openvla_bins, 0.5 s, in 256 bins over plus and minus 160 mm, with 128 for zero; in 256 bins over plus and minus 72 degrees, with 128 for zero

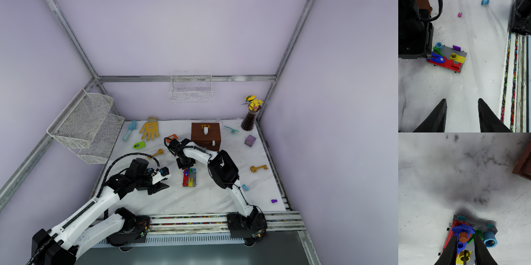R -77 217 923, 1 59 80, 94 -28 19, 21. L -172 260 755, 67 29 68, 31 72 -62, 39. Camera 904, 0 -63 -78

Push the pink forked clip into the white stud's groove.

142 75 48 129 118 135 56 159 124 142 130 131 128 107
